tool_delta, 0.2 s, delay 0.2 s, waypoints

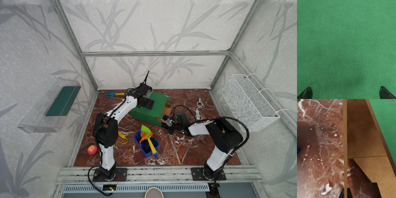R 103 846 444, -76 56 32, 40 2 92, 3. L -13 720 568, 28 83 48, 88 -2 -48, 83. Camera 882, 0 76 65, 100 1 0

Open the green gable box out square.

R500500500499500499497 L511501526505503496501
